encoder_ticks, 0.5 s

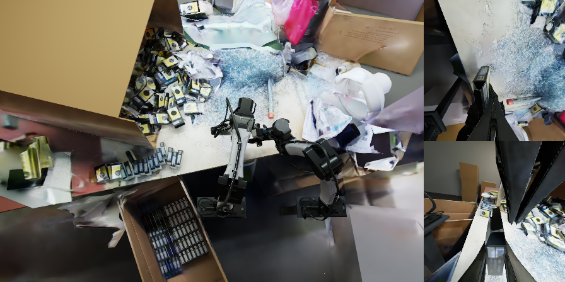R joints 33 123 56 62 -62 -13, 307 150 136, -10 99 -3, 98 11 16, 22. L joints -12 95 90 -77 -2 -107, 320 167 191, 16 1 -99, 98 9 16, 2. Camera -53 281 1437, 26 0 -97, -1 -100 0
2424,3444,2682,2756,1337,1898,22,1912,3126,3068,1176,2024,831,2

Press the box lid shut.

2424,3444,2682,2756,1337,1898,20,1901,3072,2991,1200,2024,818,1
